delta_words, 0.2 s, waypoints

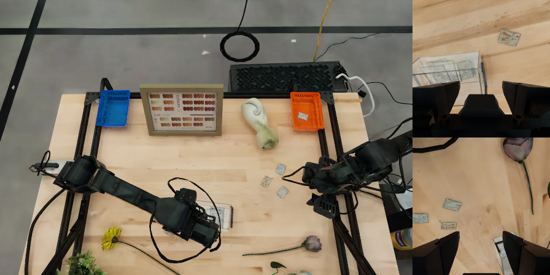R 300 882 201, -31 94 -15, -31 -25 -92, 49. L -75 942 143, 5 98 19, -97 0 23, 59. Camera 1047, -1 91 40, 100 1 0

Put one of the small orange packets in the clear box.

R right 0 tipaway 0 close 1 L left 13 near 6 tipaway 3 cw 1 tipright 1 open 1
